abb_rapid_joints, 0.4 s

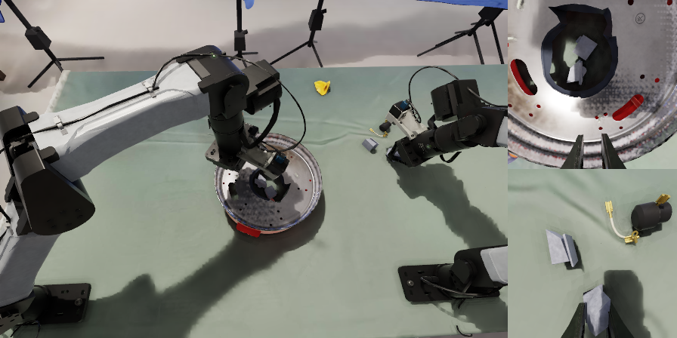R joints 3 87 45 -30 -6 -20, 303 -390 30, 31 12 -94, 41 -91 1, 21. L joints -56 139 135 -83 7 65, 253 16 91, -7 -11 -99, -85 52 0, 18. Camera -9 12 589, 45 -5 -89, -5 -100 3
T_ROB_R: MoveAbsJ [3.2,86.9,45.1,-30.0,-6.1,-20.1], vmax, fine, tool0;
T_ROB_R: g_MoveTo 20.9;
T_ROB_L: MoveAbsJ [-55.8,138.6,135.1,-83.2,6.7,65.2], vmax, fine, tool0;
T_ROB_L: g_MoveTo 18.3;

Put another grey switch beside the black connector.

T_ROB_R: MoveAbsJ [2.6,88.6,44.6,-26.8,-7.6,-20.0], vmax, fine, tool0;
T_ROB_R: g_MoveTo 0.3;
T_ROB_L: MoveAbsJ [-56.7,138.6,132.8,-82.5,6.0,64.3], vmax, fine, tool0;
T_ROB_L: g_MoveTo 19.6;
